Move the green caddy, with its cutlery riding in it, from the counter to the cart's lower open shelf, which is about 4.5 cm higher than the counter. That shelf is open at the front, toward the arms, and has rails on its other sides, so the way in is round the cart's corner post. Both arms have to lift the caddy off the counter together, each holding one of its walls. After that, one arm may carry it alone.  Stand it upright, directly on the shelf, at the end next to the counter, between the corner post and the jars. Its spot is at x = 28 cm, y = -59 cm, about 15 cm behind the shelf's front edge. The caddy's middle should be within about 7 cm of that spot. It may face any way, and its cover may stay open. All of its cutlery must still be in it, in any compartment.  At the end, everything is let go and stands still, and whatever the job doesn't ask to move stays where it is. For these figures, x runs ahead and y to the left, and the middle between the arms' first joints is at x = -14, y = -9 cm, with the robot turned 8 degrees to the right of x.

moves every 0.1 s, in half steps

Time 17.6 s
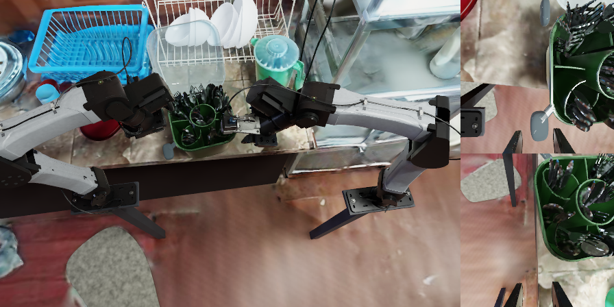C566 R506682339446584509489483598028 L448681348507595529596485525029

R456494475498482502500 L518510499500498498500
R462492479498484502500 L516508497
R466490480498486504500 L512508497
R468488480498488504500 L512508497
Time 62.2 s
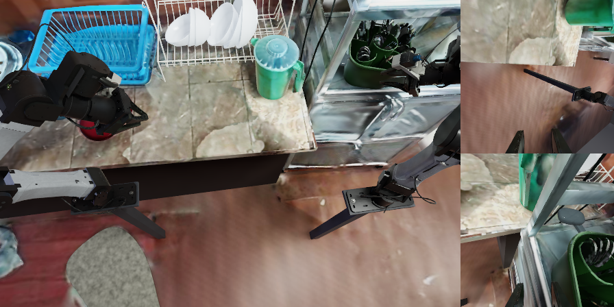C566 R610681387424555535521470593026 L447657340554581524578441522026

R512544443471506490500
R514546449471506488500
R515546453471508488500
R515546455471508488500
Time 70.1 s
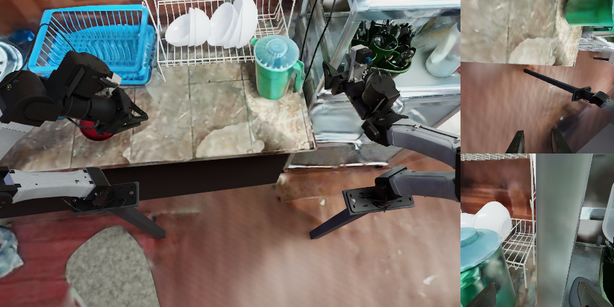C566 R576672400468503595595499532075 L447657340554581524578441522026

R499458520511504509500
R497456520511502509500
R496456522511502509500
R498456522511502509500
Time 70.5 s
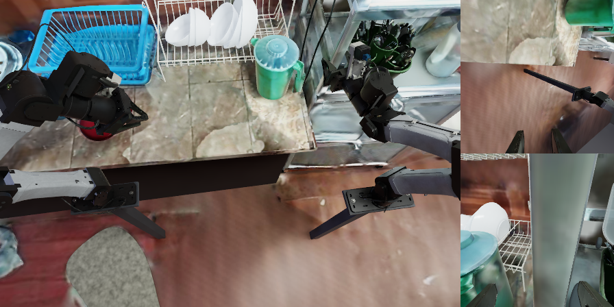C566 R575672402469502595595500531075 L447657340554581524578441522026

R496456522511502509500
R497458516511502509500
R499458510509502509500
R500458506509502509500
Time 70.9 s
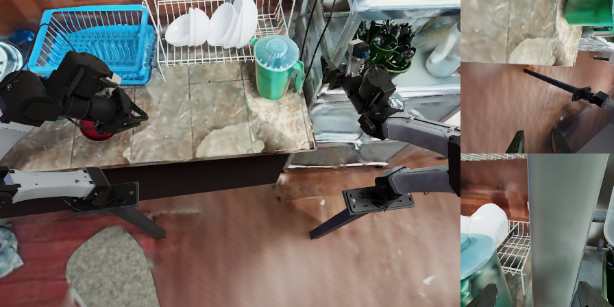C566 R575672404469502595595500531075 L447657340554581524578441522026

R500458506511502509500
R500460506509502509500
R500462506509502507500
R500460506509500507500
R500460506509500507500
R500460506509502507500
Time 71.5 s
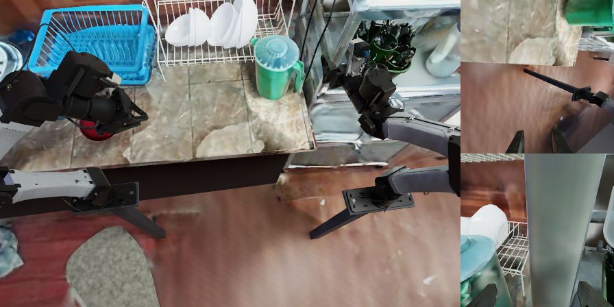C566 R575672404469502595595500531075 L447657340554581524578441522026

R498462504509502507500
R498462504509500507500
R498462504509500507500
R498462504509500507500
R498462504509502507500
R498462504509500507500
R507466510509502507492
R513470513509502507492
R511470513509500507484
R505470508509500507484
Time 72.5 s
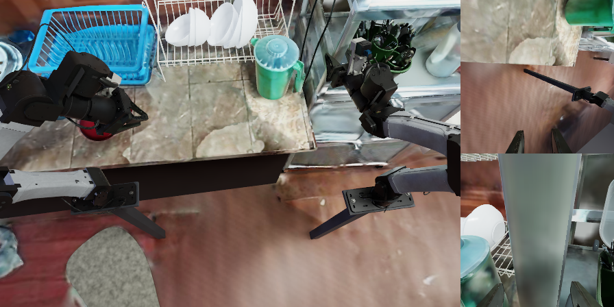C566 R577672405470502595595500530062 L447657340554581524578441522026

R498468504509498507484
R498468504509498507484
R498468504509500507484
R498468504509500507484
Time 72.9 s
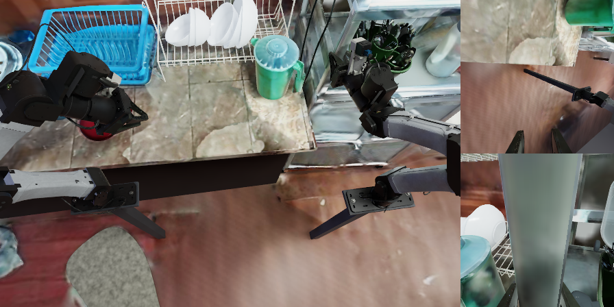C566 R577672405469502595595500531036 L447657340554581524578441522026

R502468498509500507484
R503468490509500507484
R509468481509500507492
R514468473509498507492
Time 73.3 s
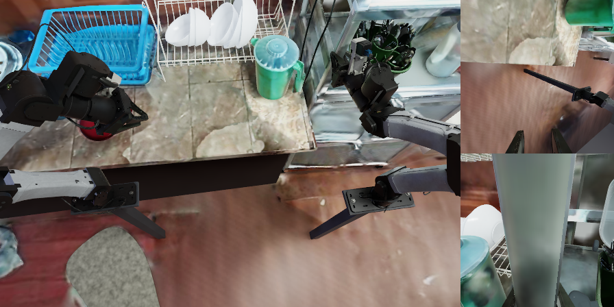C566 R577672405470502595595500530030 L447657340554581524578441522026

R519468464509498507492
R521468460509500507490
R520468466511500507490
R518468473511502507490
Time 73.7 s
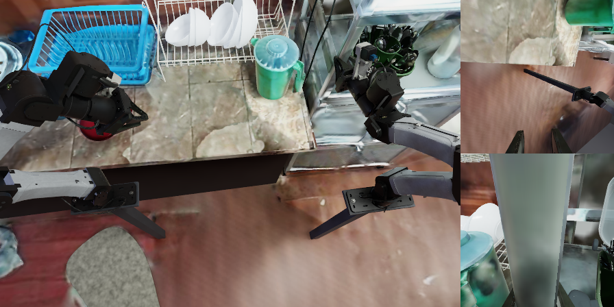C566 R579672401468502595595501532030 L447657340554581524578441522026

R518468475511502507490
R518470475510502505490
R516468479510502505490
R519470481510504505490
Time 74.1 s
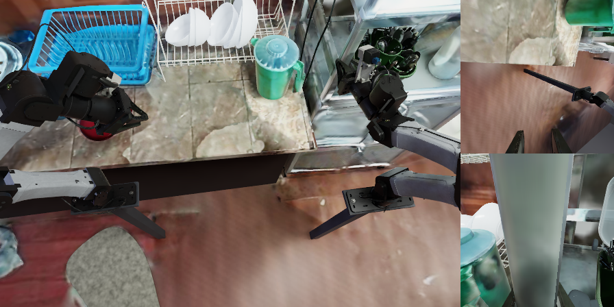C566 R580672399467502594594501533030 L447657340554581524578441522026

R519470481510504505490
R519470483510504505490
R517468485510504505490
R515468489508506505490
